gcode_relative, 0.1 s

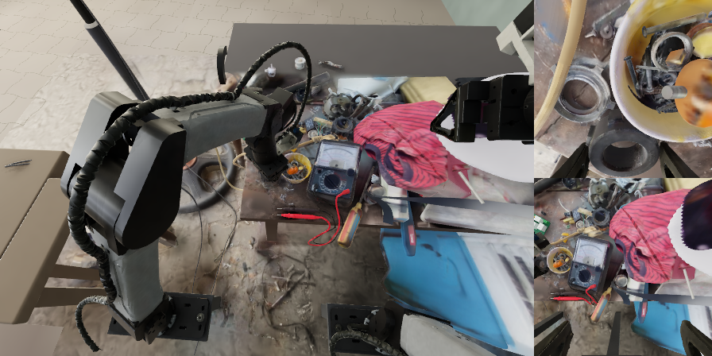R 279 -274 323, 49 0 -87, 1 -100 1, 93. L 356 20 32, 5 -7 -100, -74 -67 0, 60. Camera 61 -4 564, 45 5 -89, 6 -100 -2

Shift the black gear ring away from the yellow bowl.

T1 G91 G1 X0.0 Y0.0 Z0.0 A0.0 B0.0 C0.0 S93.2
T2 G91 G1 X0.0 Y0.0 Z0.0 A0.0 B0.0 C0.0 S57.7
